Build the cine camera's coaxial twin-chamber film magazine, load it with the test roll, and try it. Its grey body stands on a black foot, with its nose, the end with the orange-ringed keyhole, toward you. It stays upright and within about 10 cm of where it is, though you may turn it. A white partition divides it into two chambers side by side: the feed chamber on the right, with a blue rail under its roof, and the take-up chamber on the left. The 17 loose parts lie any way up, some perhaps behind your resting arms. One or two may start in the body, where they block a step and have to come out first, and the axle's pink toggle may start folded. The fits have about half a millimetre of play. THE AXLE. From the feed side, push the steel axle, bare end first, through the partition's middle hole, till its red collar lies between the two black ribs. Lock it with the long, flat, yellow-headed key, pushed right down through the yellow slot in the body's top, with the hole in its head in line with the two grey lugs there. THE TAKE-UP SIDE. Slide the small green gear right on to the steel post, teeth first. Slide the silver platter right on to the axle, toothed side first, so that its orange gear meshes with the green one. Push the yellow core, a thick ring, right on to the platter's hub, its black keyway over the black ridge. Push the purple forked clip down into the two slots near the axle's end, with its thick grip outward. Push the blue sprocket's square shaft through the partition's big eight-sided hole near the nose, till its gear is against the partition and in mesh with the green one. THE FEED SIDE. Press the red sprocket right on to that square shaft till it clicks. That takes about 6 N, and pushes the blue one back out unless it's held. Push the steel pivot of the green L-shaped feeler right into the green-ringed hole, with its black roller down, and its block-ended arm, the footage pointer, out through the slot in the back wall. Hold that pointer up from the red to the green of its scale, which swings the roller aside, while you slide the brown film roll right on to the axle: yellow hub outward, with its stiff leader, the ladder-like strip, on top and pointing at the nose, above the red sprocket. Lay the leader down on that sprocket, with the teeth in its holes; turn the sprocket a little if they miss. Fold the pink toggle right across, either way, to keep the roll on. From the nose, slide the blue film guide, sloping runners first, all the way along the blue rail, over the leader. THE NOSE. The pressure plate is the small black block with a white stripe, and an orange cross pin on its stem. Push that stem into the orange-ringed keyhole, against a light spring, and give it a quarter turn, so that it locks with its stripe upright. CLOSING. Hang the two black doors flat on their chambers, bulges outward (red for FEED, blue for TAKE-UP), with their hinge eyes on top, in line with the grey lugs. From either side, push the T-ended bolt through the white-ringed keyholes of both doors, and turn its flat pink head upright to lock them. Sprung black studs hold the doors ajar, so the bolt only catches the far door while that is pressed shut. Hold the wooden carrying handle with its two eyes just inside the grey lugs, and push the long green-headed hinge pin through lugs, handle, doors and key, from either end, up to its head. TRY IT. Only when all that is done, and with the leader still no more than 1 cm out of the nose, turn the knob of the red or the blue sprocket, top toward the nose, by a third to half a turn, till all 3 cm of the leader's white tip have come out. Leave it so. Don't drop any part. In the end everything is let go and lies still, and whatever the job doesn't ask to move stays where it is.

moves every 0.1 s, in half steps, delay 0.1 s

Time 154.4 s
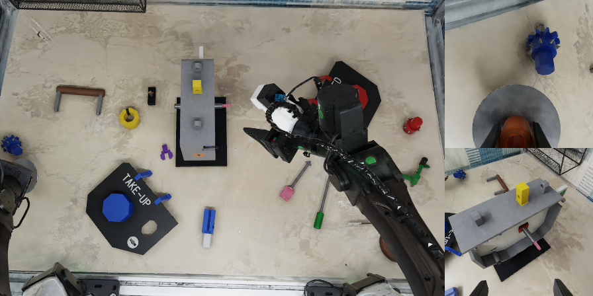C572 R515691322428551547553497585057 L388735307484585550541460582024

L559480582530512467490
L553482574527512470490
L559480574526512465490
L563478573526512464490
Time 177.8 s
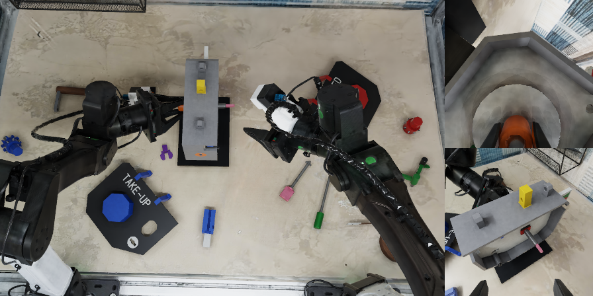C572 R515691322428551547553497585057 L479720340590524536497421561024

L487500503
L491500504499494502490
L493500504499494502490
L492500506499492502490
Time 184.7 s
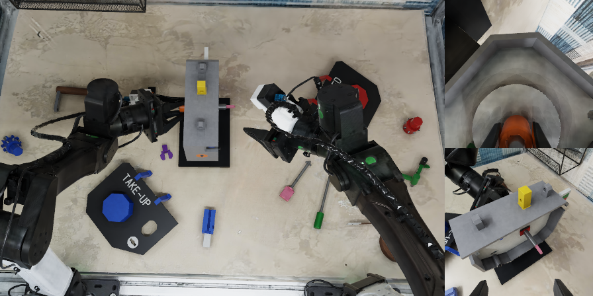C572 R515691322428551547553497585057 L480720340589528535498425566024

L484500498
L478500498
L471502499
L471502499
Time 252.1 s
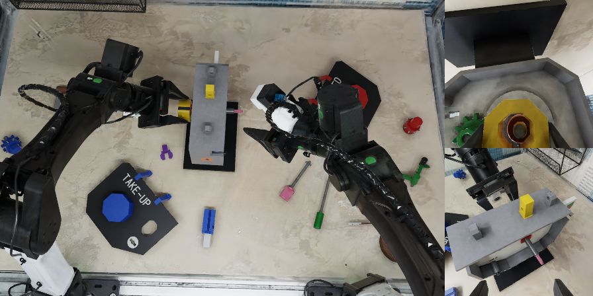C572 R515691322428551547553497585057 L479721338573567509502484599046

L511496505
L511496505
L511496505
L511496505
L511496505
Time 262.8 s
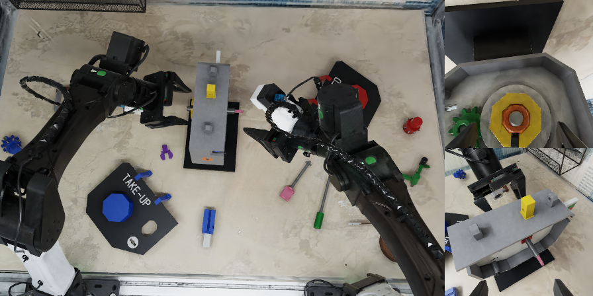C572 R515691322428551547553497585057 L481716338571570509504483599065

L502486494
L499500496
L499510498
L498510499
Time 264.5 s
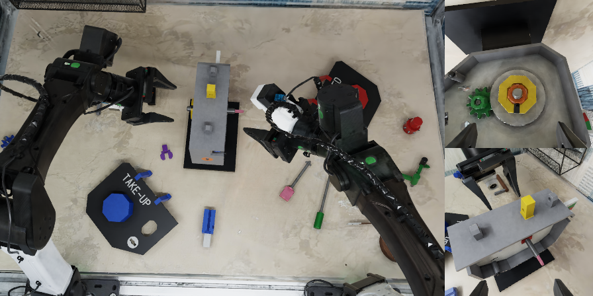C572 R515691322428551547553497585057 L473712337578562503508485599047

L493492494492514469460
L499496502495510474474
L510494501498510477484
L515498504498508477500
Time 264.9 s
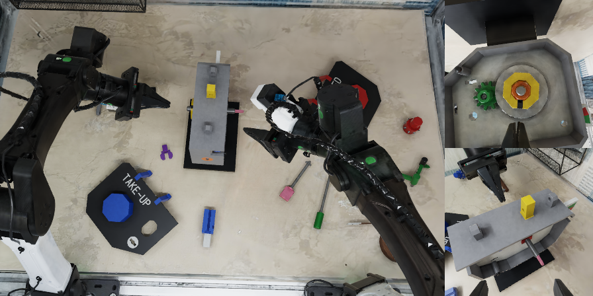C572 R515691322428551547553497585057 L471712337586551498511487599000

L512504507497506479500
L510508511497506479500
L508506510497504481500
L506504508498504485500
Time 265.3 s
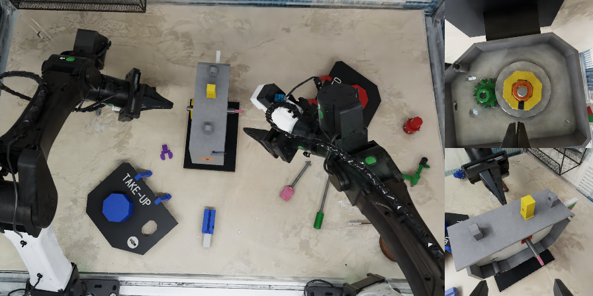C572 R515691322428551547553497585057 L472715338590544494512489599000

L504496507501502490500
L505492505502502492500
L505492505
L503494505
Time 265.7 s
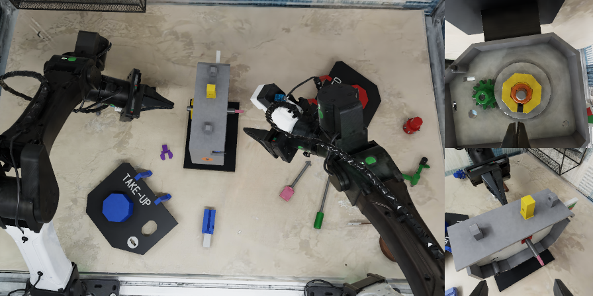C572 R515691322428551547553497585057 L472715338591541493512489599000

L503496505
L503496505
L501498504
hold
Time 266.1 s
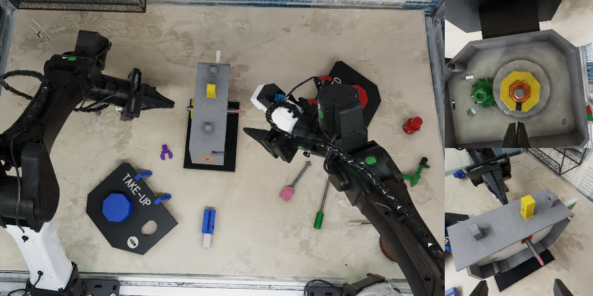C572 R515691322428551547553497585057 L473714339592539493512488599000

hold
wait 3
L513504499
L524508496
L533514494
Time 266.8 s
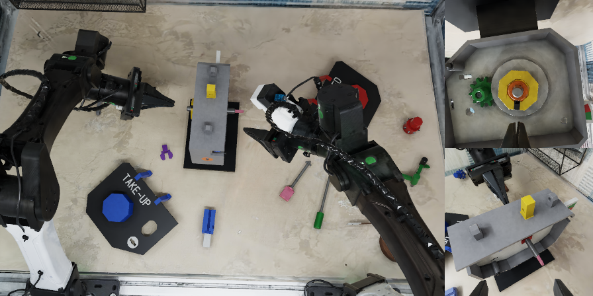C572 R515691322428551547553497585057 L473714340592539494512486598000

L536518489
L528512487
L525508492
L520506493
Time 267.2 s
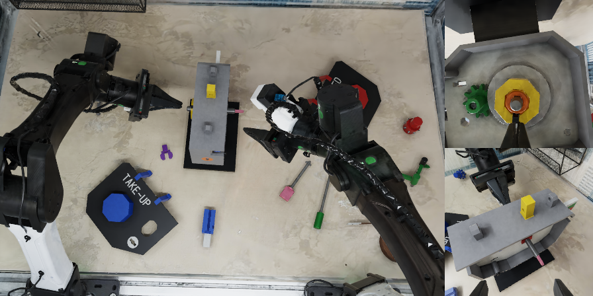C572 R515691322428551547553497585057 L477716339592538494512487598000

L521506491
L520506489
L515502490
L513502489
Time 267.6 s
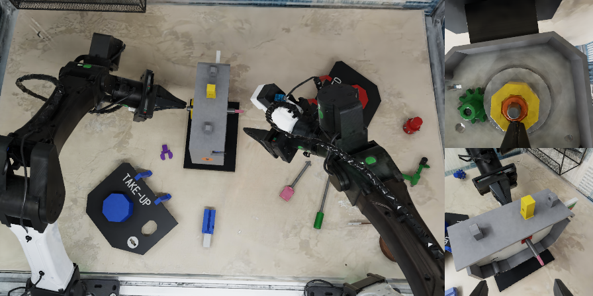C572 R515691322428551547553497585057 L479717339592538494512487598000

L513502489
L516502488
L516500488
L516500488
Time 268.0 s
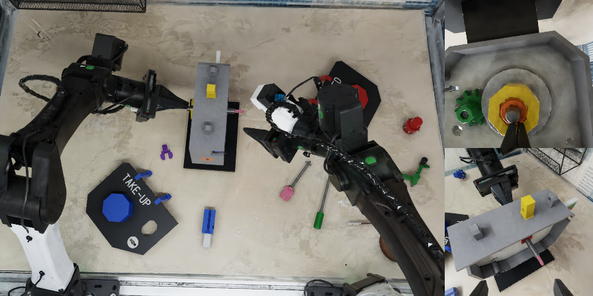C572 R515691322428551547553497585057 L481718339593537493512487598000

L511500489
L509498490
L507498488
L507500488
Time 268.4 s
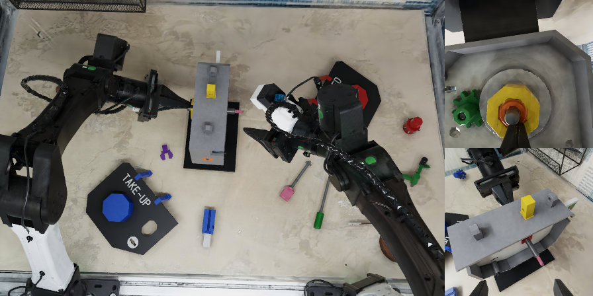C572 R515691322428551547553497585057 L481718340593537494512488599000

L507500488
L507498488
L507498488
L507500489
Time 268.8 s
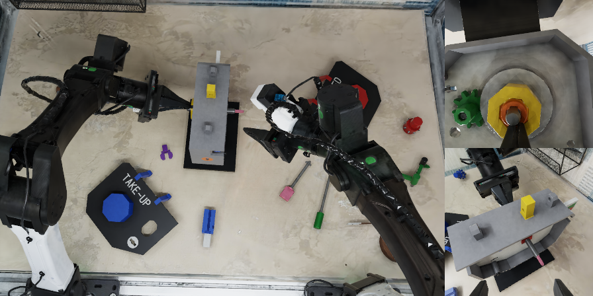C572 R515691322428551547553497585057 L482717339592538493512488599000

L501502496
hold
hold
L487500501
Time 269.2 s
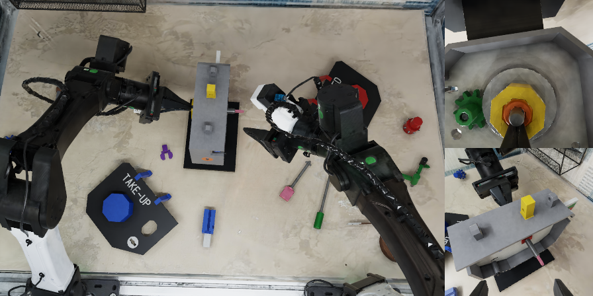C572 R515691322428551547553497585057 L482717338592539494512487599000

L477500502
L466496503
L461490506
L460486512
L469486515
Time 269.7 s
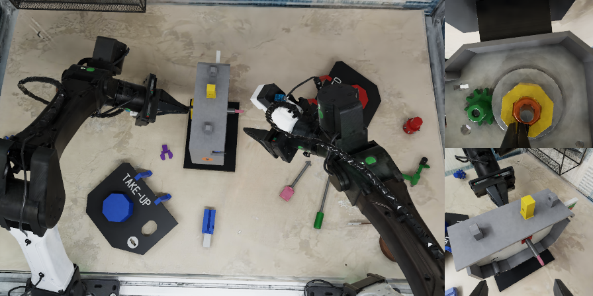C572 R515691322428551547553497585057 L479717337591540492513490599000

L474488512
L476490512
L474488514
L471486517
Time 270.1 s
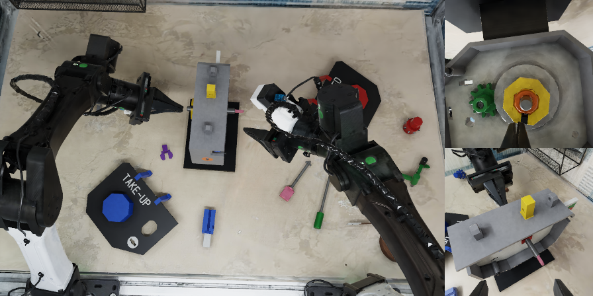C572 R515691322428551547553497585057 L476716337591541492513489599000

L471488515
L477492515
L484496514
L488498513
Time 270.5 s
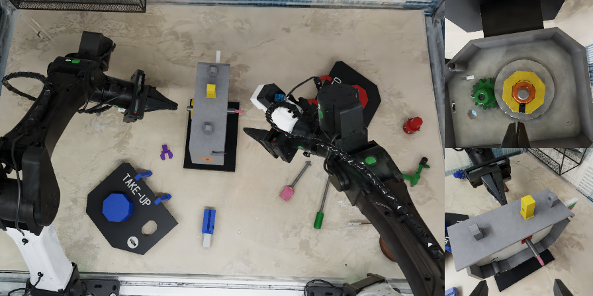C572 R515691322428551547553497585057 L474714337591541493513488598000

L488500513
L490500516
L490498516
L490500514
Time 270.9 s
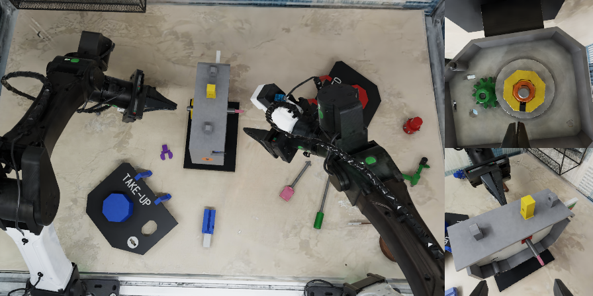C572 R515691322428551547553497585057 L473714338591541493513487598000

L494502507
hold
hold
L504496501
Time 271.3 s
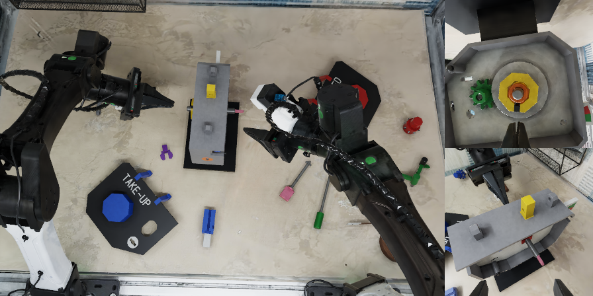C572 R515691322428551547553497585057 L472715339592540494512488598000

L502496501
hold
hold
hold
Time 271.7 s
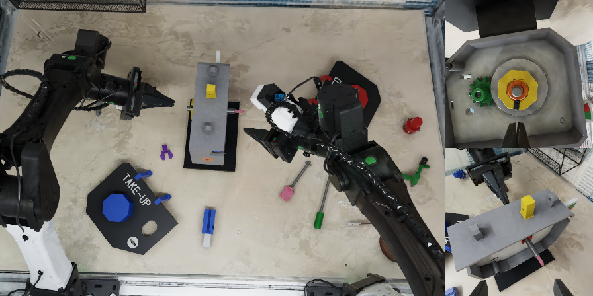C572 R515691322428551547553497585057 L473714339592539494512487598000

hold
L501512496507506512500
L500522492516514525500
L496530491524520535500
L492536485526526542500
L485540479525530546500
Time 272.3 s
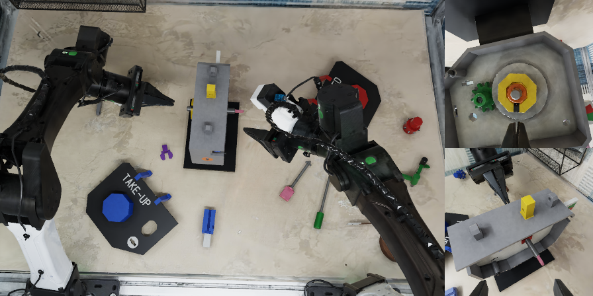C572 R515691322428551547553497585057 L473715339587548492520479596000

L480544476524532548500
L474544472522534547500
L472544472521536547500
L472542474519538544500
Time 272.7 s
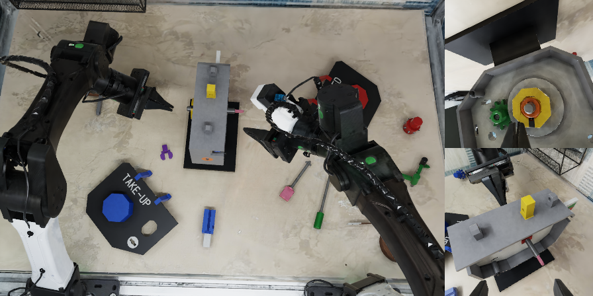C572 R515691322428551547553497585057 L471718337575565487539473588000

L472542474519540544500
L472542474517542544532
L472540474517544544532
L471538476515546543521
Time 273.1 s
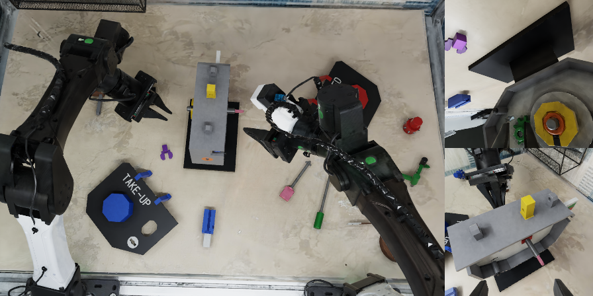C572 R515691322428551547553497585057 L469723334560577481558474577031

L471538478515548543500
L472540480514548541500
L472540482514548541500
L474540483512548540500
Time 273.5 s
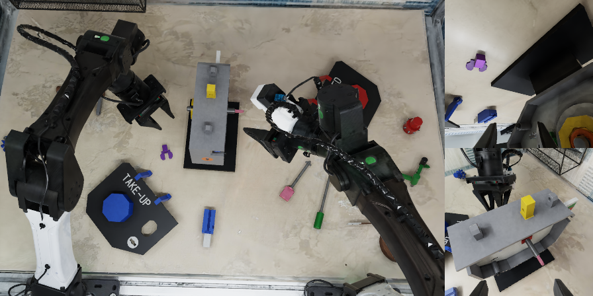C572 R515691322428551547553497585057 L468727332543587476577479560031

L473536486512550540500
L472534488512550540500
L472534490510550540500
L472536488508540533500
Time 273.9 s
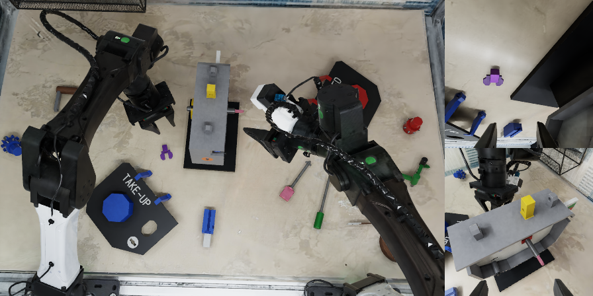C572 R515691322428551547553497585057 L468732331524593473591488540031

L474534489507530527500
L473530491504522522500
L475530491503516519500
L481528495506516516500
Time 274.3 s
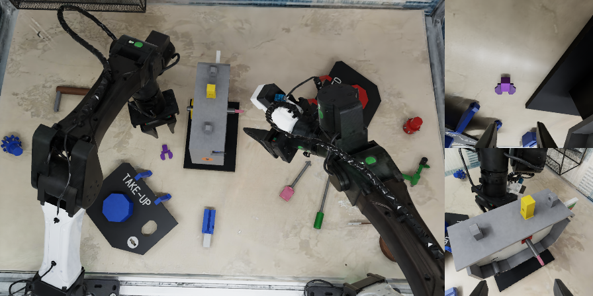C572 R515691322428551547553497585057 L467735329515595472595494529031

L484530491504514516500
L486530492504514516500
L486522496505512514500
L486518498505510514500
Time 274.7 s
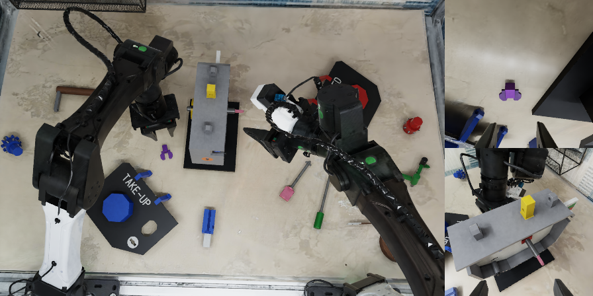C572 R515691322428551547553497585057 L466738328511595472597496525031

L486514498503506511500
L486514496503506511500
L487512494501506511500
L487512494501506511500
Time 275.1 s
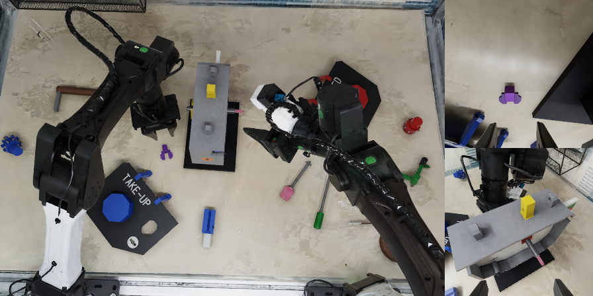C572 R515691322428551547553497585057 L466739328510596473597497524031

L488506497502504509500
L492504498500502506500
L494502500
hold
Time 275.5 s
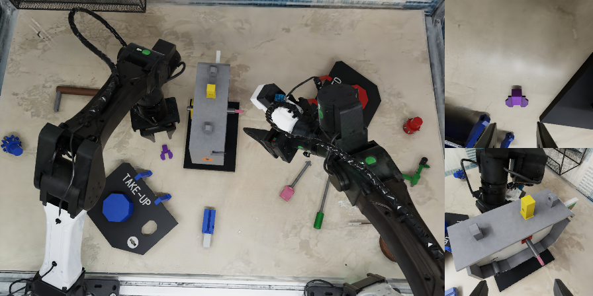C572 R515691322428551547553497585057 L465740328506596473598500522031

hold
hold
hold
L502516494500500500500
L503530490
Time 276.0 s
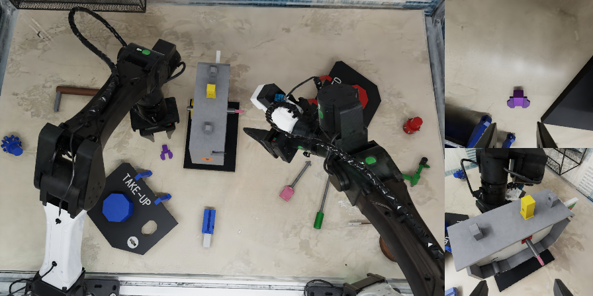C572 R515691322428551547553497585057 L464740328505596473598501522031

L505530489502500501500
L507524496506500500500
L510518503509500498500
L507514504509500498500
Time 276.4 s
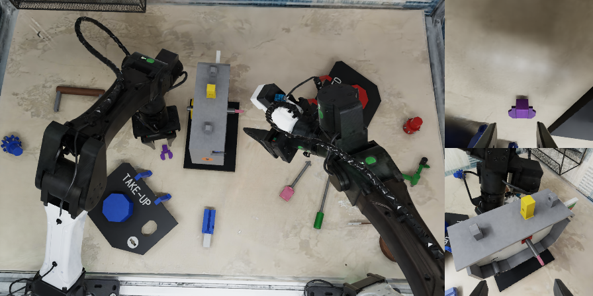C572 R515691322428551547553497585057 L464747325503596471598503520031

L507510506509498498500
L506504508509498498500
L507502506509498498500
L505502503507496498500
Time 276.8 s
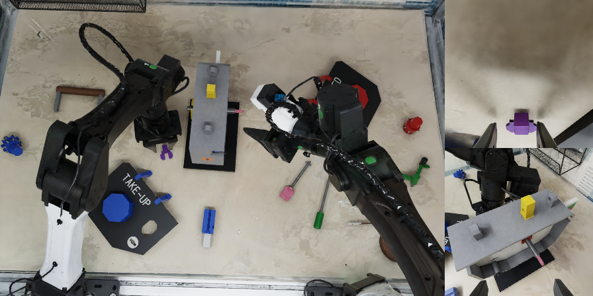C572 R515691322428551547553497585057 L465750324503596472598502520031

L505504503507496498500
L505498505507496498500
L506492508507496498500
L504490507507496498500
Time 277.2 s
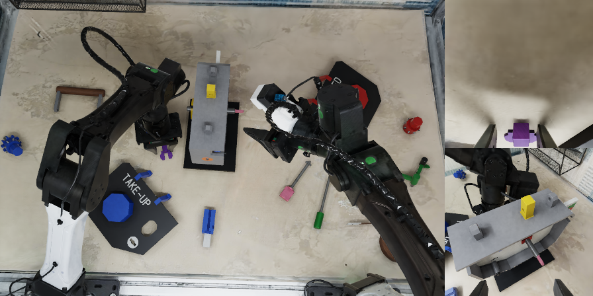C572 R515691322428551547553497585057 L465752324503596472598502520031

L504490507507496498500
L504490507507496498500
L504490507507496498500
L504490507507498498500
L504490507
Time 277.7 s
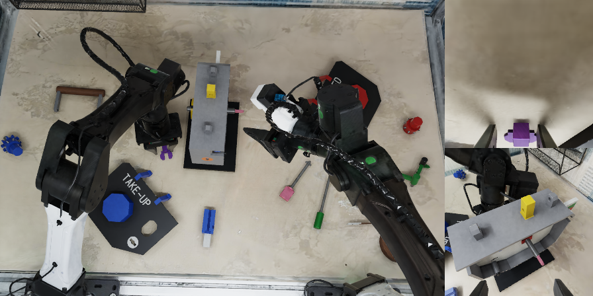C572 R515691322428551547553497585057 L465752324504596474598502521031

L505490505
L501490502
L501492498
L499494498
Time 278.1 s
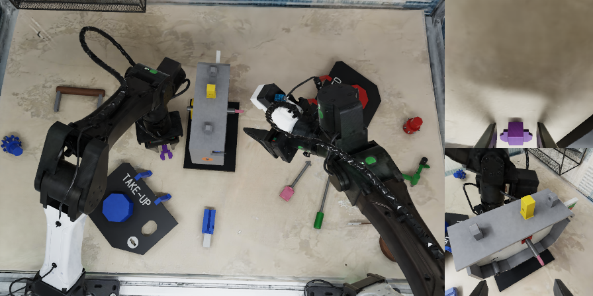C572 R515691322428551547553497585057 L466751325505597476598500521031

L497498495
L497498497
L497500495
L499500496
L499498498
hold
L499500498498500499469
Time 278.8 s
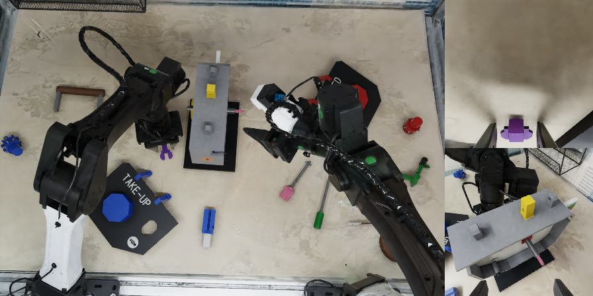C572 R515691322428551547553497585057 L465751325505597476598501521031

L500500500498500499469
L500500500500500500487
L499500502500500500490
L501500502500500500490
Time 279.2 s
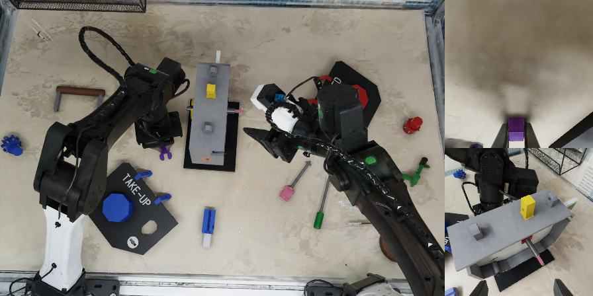C572 R515691322428551547553497585057 L465751324504597475598501521011

L501500502500500500490
L501478502
L501456502
L501436504
L501424502
L500442500
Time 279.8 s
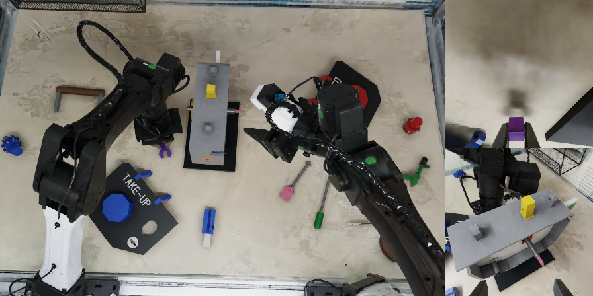C572 R515691322428551547553497585057 L466744325504597476598501521011

L497464495
L496486491
L498496493
hold
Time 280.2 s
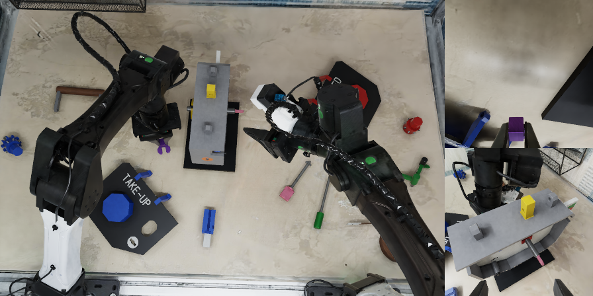C572 R515691322428551547553497585057 L465740325504597475598501521011

hold
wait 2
L497484503502508486490
L494470507503518474490
L497460505505526464490
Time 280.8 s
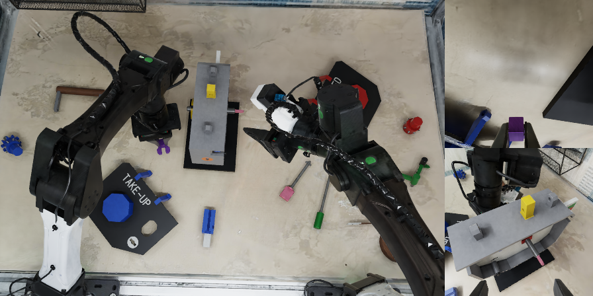C572 R515691322428551547553497585057 L465738325506597476598498518011

L497462505505530458490
L506470502506534456490
L515478500506536454490
L522482502510538455490
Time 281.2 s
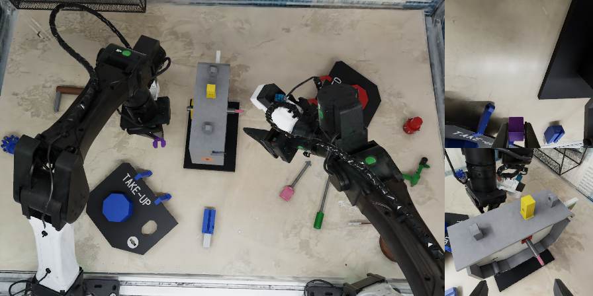C572 R515691322428551547553497585057 L464731326521595477598480504011

L527482509513536452490
L527480514517536451490
L529478516519536451490
L529476516521536452490
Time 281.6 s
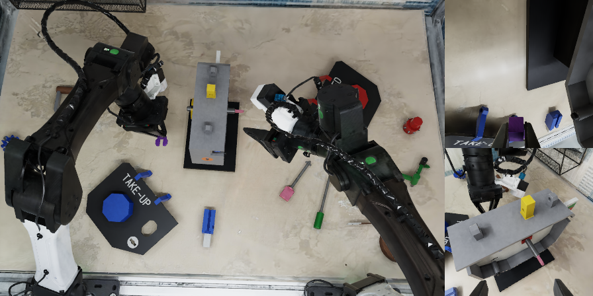C572 R515691322428551547553497585057 L466728326535591478591462486011

L531474517523536452490
L530472518527534451490
L528472518527534451490
L528470520529532452490
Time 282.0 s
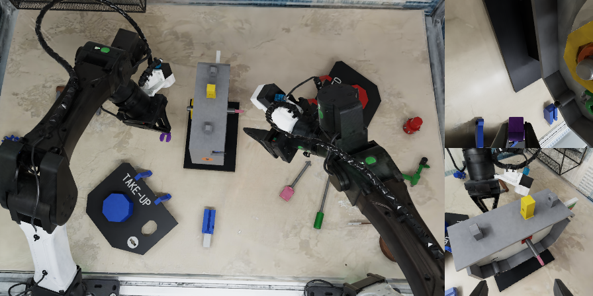C572 R515691322428551547553497585057 L469725328548585479579448468011

L527468522532532451490
L525466521534532451490
L526464519536532452490
L526462519538530452490
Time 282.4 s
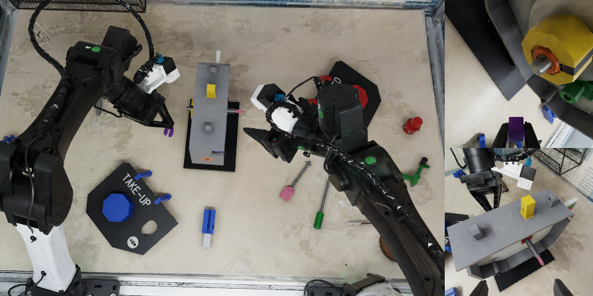C572 R515691322428551547553497585057 L471721330560578482563440451011

L524460519538530452490
L521458520540528453490
L521458522542526453490
L519456522544526452490
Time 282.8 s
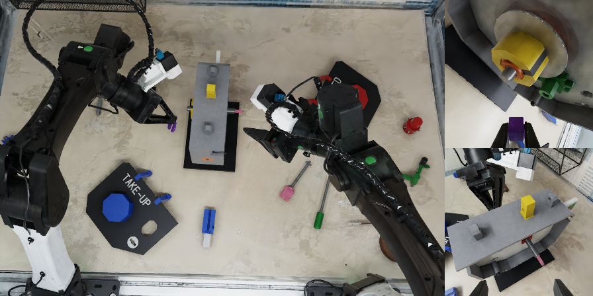C572 R515691322428551547553497585057 L473717331570570484545440434011

L519454522544526452490
L519454522546524452490
L517454521545524454490
L516452519547522455490
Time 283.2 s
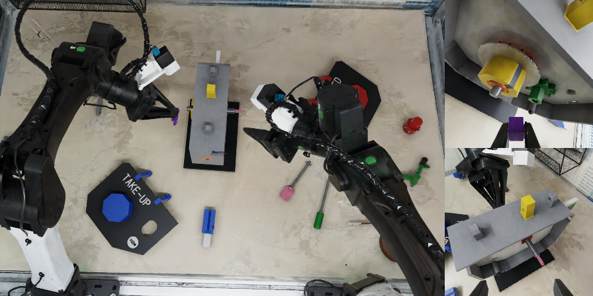C572 R515691322428551547553497585057 L474712333579560487528447420011

L513450520550522453490
L513452520552522454490
L514452518552520454490
L514456516551520456490
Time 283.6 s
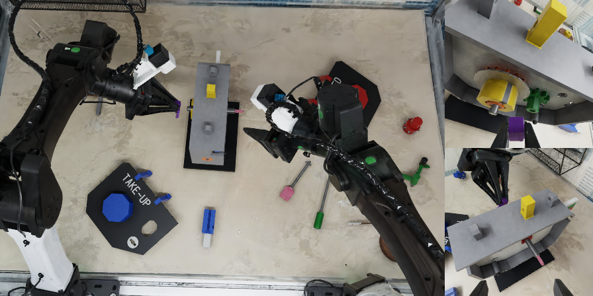C572 R515691322428551547553497585057 L476708335587549490512461409011

L514458516551518456490
L521464516553520456490
L525470513554520454490
L522488510545516462490
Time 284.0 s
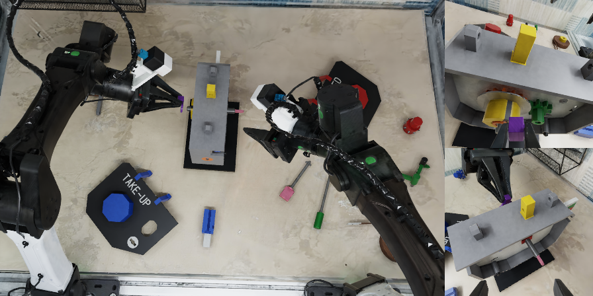C572 R515691322428551547553497585057 L478705336592538492500480402011

L519500507535512468490
L512504507528510474490
L511500507523508477490
L509500505520508480490
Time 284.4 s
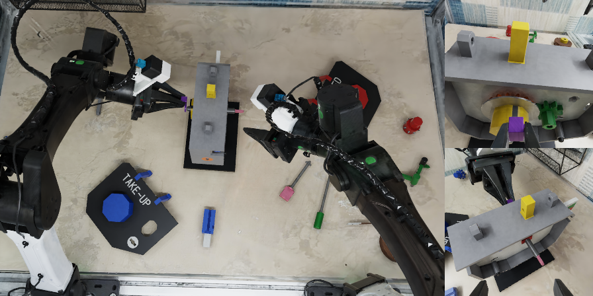C572 R515691322428551547553497585057 L479708337595531493496491401011

L508506502515508483490
L508508502513508483490
L508512500511508482490
L508516500507508483490
